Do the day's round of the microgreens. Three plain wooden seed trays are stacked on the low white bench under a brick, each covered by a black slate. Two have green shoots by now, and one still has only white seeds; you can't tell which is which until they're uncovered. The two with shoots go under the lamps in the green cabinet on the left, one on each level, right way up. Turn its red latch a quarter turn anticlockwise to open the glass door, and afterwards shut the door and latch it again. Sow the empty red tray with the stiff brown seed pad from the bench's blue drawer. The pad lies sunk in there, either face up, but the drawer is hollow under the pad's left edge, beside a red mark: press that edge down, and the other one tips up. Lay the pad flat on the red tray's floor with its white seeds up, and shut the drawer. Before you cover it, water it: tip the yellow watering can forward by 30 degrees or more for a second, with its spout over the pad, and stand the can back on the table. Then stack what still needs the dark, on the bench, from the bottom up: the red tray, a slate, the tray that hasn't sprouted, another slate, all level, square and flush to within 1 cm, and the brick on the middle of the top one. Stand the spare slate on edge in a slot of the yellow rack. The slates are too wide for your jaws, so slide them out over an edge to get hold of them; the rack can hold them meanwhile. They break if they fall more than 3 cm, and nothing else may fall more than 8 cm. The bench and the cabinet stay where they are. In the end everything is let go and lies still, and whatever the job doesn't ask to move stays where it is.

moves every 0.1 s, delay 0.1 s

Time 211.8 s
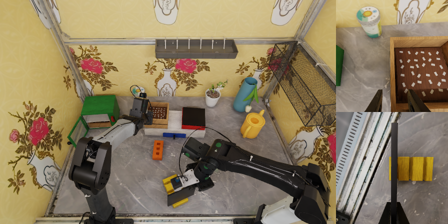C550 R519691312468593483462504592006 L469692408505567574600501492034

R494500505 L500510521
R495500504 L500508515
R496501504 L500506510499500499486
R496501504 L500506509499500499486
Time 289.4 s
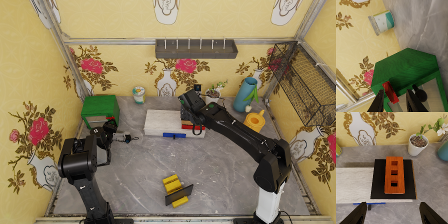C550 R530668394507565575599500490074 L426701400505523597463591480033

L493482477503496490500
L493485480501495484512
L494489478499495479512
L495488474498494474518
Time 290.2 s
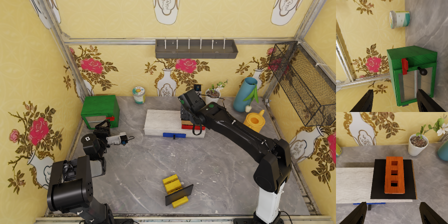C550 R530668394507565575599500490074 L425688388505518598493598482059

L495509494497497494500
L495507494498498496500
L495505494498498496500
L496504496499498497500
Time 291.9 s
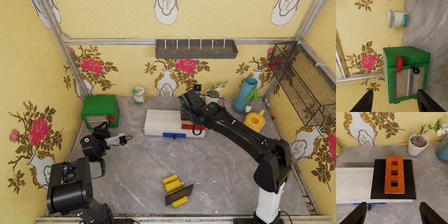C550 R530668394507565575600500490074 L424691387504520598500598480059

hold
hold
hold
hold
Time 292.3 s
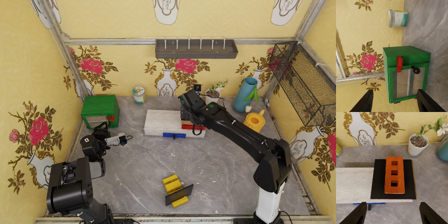C550 R530668394507565575600500490074 L423691387504520598500598480059

hold
hold
hold
hold
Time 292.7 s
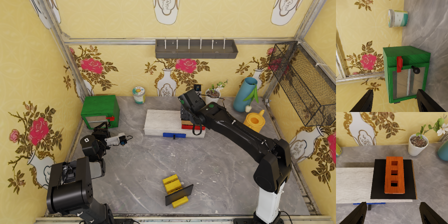C550 R530668394507565575600500490074 L423691387504520598500598480059

hold
hold
hold
hold
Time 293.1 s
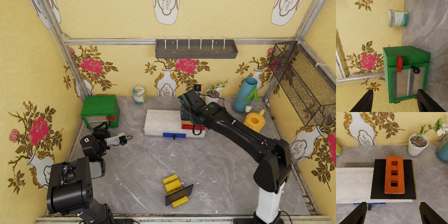C550 R530668394507565575600500490074 L423691387504520598500598480059

done
